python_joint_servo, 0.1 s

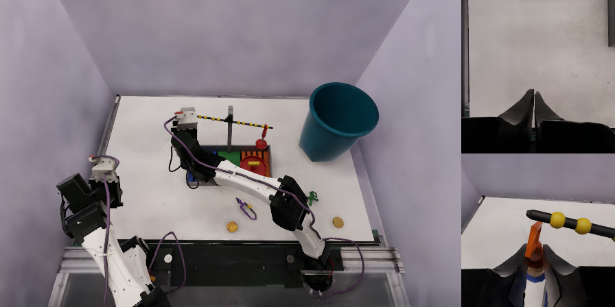R joints 61 125 110 7 46 13, 407 173 265, 97 23 -9, 22 -97 -13, 15. L joints 36 41 51 -57 27 26, 185 366 202, 76 0 -65, 0 -100 0, 0. Camera -116 20 987, 49 -2 -87, 0 -100 2
right.servo_j([1.060, 2.187, 1.917, 0.129, 0.810, 0.232])
right.gripper.move(0.015)
left.servo_j([0.622, 0.709, 0.891, -1.002, 0.478, 0.451])
left.gripper.move(0.000)

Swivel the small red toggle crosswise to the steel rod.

right.servo_j([1.058, 2.153, 1.919, 0.147, 0.806, 0.230])
right.gripper.move(0.000)
